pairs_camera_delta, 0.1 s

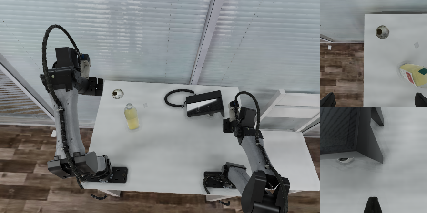R 338 76 977, -3 -15 99, 100 -2 3, 1. L -280 -74 776, -2 1 100, 100 6 2, 93. Camera 952, 2 -50 -87

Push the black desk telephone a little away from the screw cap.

R: position x=-4 y=-15 z=+12 rotation rx=+5.9 ry=-0.9 rz=-0.4 grip=+1
